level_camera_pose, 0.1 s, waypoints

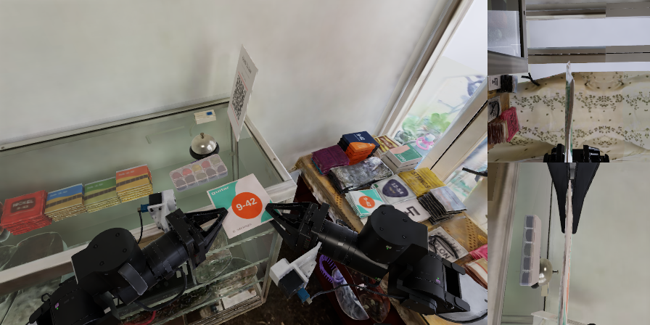R 53 394 245, -87 4 50, -4 -100 0, 26. L -41 395 242, 75 4 67, 5 -100 0, 4. Camera 862, 0 73 69, 100 0 0
R513599311413504550496400500026 L490599310575504567505400500004

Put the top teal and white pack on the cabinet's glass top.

R521598313423502564498400501026 L487598312574501567502400500000
